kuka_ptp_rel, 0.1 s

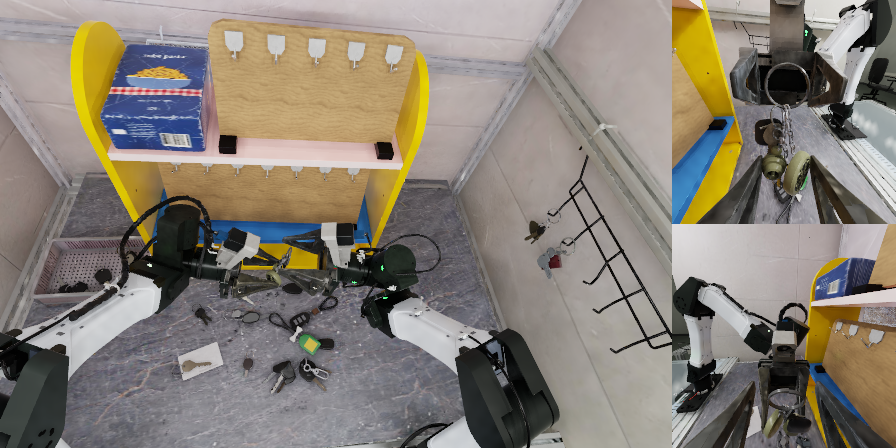R joints 22 96 49 66 -60 16, 323 -19 303, 11 98 17, 99 -12 0, 61. L joints -21 103 64 10 74 25, 324 5 236, -12 -99 -11, -99 12 2, 46. Camera 1 2 861, 57 -16 -81, -9 -99 14

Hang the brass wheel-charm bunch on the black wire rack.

R: PTP_REL {A1 -0.04, A2 -0.42, A3 0.21, A4 -1.52, A5 -0.18, A6 -0.82}
R: GRIP(53.5)
L: GRIP(35.6)
